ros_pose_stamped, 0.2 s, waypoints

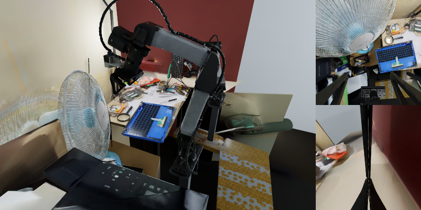R 375 -589 37, 97 9 -24, 5 -98 -20, 4. L 280 353 305, 46 -1 -89, 1 -100 1, 92. Camera -159 897 606, 40 -77 -49, -89 -46 0
right_pose: {position: {x: 0.3751, y: -0.5886, z: 0.0367}, orientation: {x: -0.786, y: 0.044, z: -0.609, w: 0.094}}
right_gripper: {position: 0.0040}
left_pose: {position: {x: 0.2797, y: 0.3533, z: 0.3046}, orientation: {x: 0.971, y: 0.006, z: 0.239, w: 0.005}}
left_gripper: {position: 0.0924}

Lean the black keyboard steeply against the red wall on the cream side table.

right_pose: {position: {x: 0.3735, y: -0.5870, z: 0.0210}, orientation: {x: -0.794, y: 0.050, z: -0.598, w: 0.095}}
right_gripper: {position: 0.0000}
left_pose: {position: {x: 0.2786, y: 0.3529, z: 0.3048}, orientation: {x: 0.970, y: 0.007, z: 0.242, w: 0.003}}
left_gripper: {position: 0.0932}
